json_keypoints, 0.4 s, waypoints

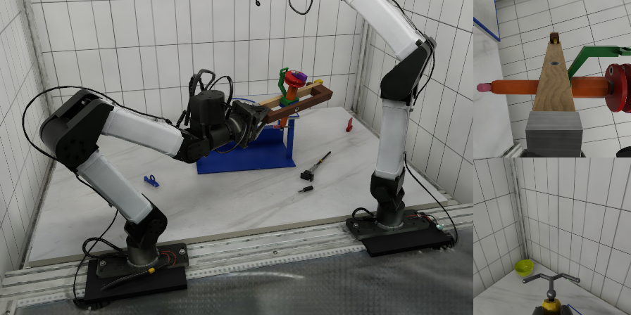R 317 -16 556, 76 64 -10, 64 -77 -2, 11. L 175 -21 263, 52 -85 0, -21 -12 97, 24. Camera -759 259 685, 85 -19 -49, -22 -98 0
{"right": {"points": [225.4, -92.6, 568.3, 307.1, -4.1, 556.7, 326.8, -27.7, 556.1]}, "left": {"points": [112.4, 81.5, 262.4, 170.5, -23.6, 284.1, 179.7, -18.1, 241.5]}}

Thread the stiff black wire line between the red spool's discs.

{"right": {"points": [238.5, -84.1, 529.5, 316.7, -1.6, 489.7, 330.2, -16.4, 490.5]}, "left": {"points": [112.4, 81.5, 262.5, 173.0, -22.1, 272.4, 177.2, -19.6, 253.0]}}
